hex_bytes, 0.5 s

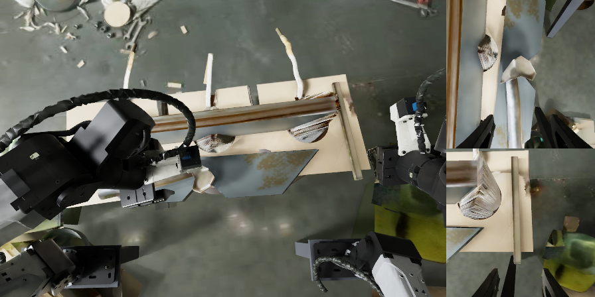R 322 593 149, -3 88 47, 99 -2 10, 47. L -100 569 99, 42 90 9, 19 1 -98, 62. Camera 725, 1 97 26, 100 -1 0

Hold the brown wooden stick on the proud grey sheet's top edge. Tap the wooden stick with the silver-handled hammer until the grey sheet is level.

8008048027F78028017BD8257F77FB80083A80C579
